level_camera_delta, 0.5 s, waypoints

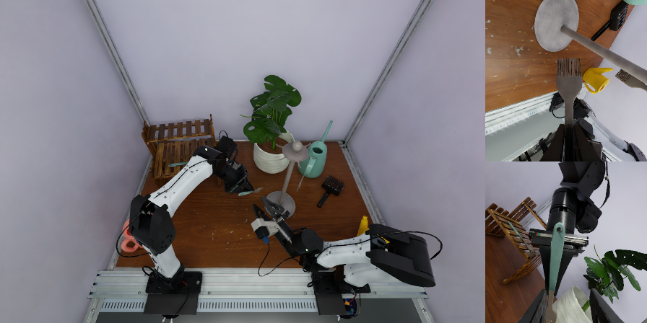R 56 617 315, -61 -25 75, 62 -74 26, 43. L 29 653 391, 70 70 -13, 70 -64 33, 9. Camera 883, 0 78 63, 100 0 0

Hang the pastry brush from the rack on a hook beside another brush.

L508474501508502489491
